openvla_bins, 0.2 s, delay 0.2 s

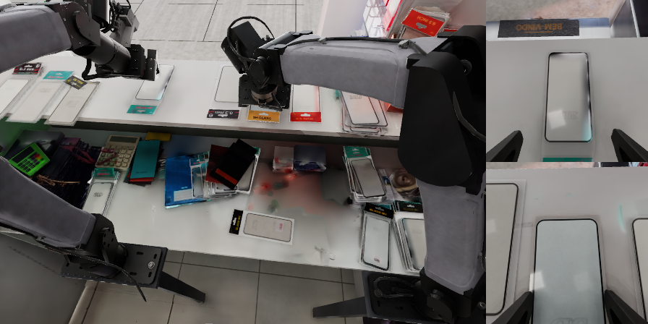R 55 -165 633, 10 -8 99, 99 8 -10, 72. L -258 -226 616, 9 -8 99, 99 8 -9, 91. Camera 804, -5 -54 -84

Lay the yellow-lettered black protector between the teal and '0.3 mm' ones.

128 127 127 127 128 128 254 134 135 122 129 130 134 255
